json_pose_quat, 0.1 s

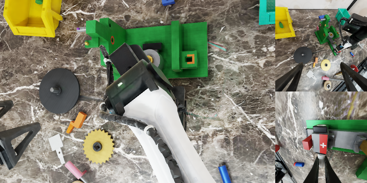R 279 -54 37, -25 2 -97, 97 3 -25, 14. L 284 205 206, 52 -48 -71, -42 -87 28, 94. Camera 299 -189 692, 7 32 -95, 3 -95 -32
{"right": {"position": [0.279, -0.054, 0.037], "rotation": [0.095, -0.693, -0.710, 0.082], "gripper": 0.014}, "left": {"position": [0.284, 0.205, 0.206], "rotation": [0.206, 0.911, -0.155, 0.321], "gripper": 0.094}}

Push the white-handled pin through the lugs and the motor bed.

{"right": {"position": [0.280, -0.040, 0.037], "rotation": [0.097, -0.688, -0.715, 0.070], "gripper": 0.000}}
